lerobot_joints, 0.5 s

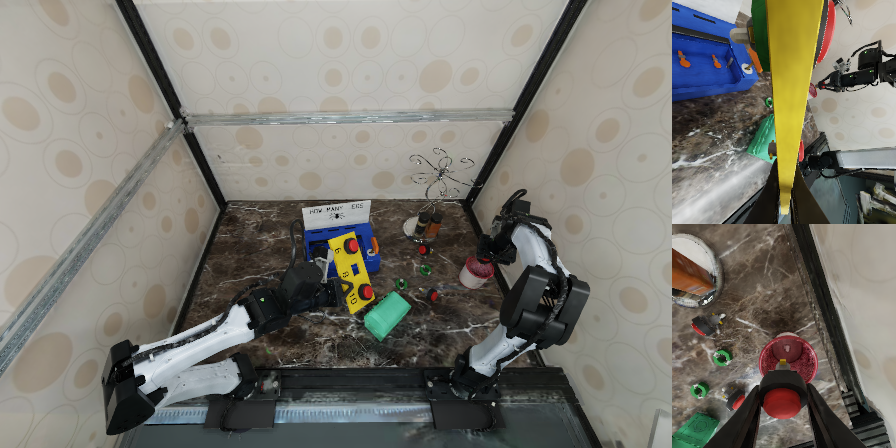R joints -23 96 81 -59 -2 -1, 339 -444 155, 26 -9 -96, -37 -93 -2, 44. L joints -56 60 47 -17 2 -52, 191 13 243, 47 -73 -50, -31 -66 68, 8. Camera -135 40 883, 65 1 -76, 0 -100 -1
{"right_j1.pos": -23.4, "right_j2.pos": 95.5, "right_j3.pos": 80.5, "right_j4.pos": -58.6, "right_j5.pos": -1.6, "right_j6.pos": -1.2, "right_grip.pos": 48, "left_j1.pos": -55.9, "left_j2.pos": 59.7, "left_j3.pos": 46.6, "left_j4.pos": -16.9, "left_j5.pos": 1.7, "left_j6.pos": -51.6, "left_grip.pos": 8}

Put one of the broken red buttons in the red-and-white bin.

{"right_j1.pos": -23.4, "right_j2.pos": 96.4, "right_j3.pos": 80.3, "right_j4.pos": -58.8, "right_j5.pos": 0.1, "right_j6.pos": 0.0, "right_grip.pos": 34, "left_j1.pos": -55.9, "left_j2.pos": 59.7, "left_j3.pos": 46.6, "left_j4.pos": -16.9, "left_j5.pos": 1.7, "left_j6.pos": -51.6, "left_grip.pos": 0}
